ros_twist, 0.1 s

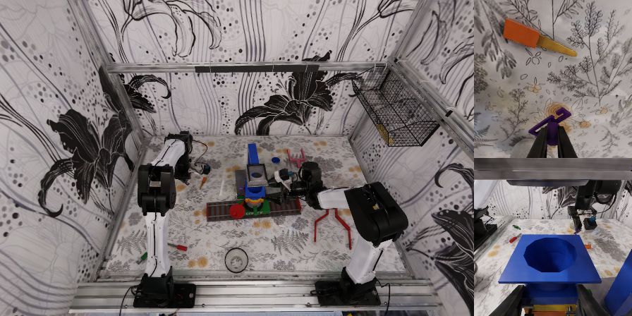R 326 -46 150, 2 99 -13, 100 -2 -1, 54. L 448 296 53, -2 11 -99, -100 -5 1, 11. Camera -129 58 897, 64 0 -77, -1 -100 -1

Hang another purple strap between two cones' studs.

right_twist: {linear: {x: 0.004, y: 0.000, z: 0.000}, angular: {x: 0.00, y: 0.00, z: 0.00}}
right_gripper: {position: 0.013}
left_twist: {linear: {x: 0.000, y: 0.000, z: 0.000}, angular: {x: 0.00, y: 0.00, z: 0.00}}
left_gripper: {position: 0.000}
